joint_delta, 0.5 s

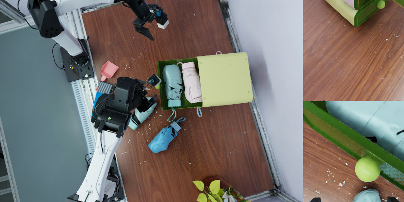R joints 60 99 85 -41 22 27, 276 49 193, 59 27 -76, 43 -90 1, 60. L joints 12 93 76 -52 39 58, 368 277 183, 41 -57 -71, -80 -60 1, 63. Camera 269 -38 915, 1 6 -100, 97 -25 -1

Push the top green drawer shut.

R437566556561533489501 L500500500500500500499
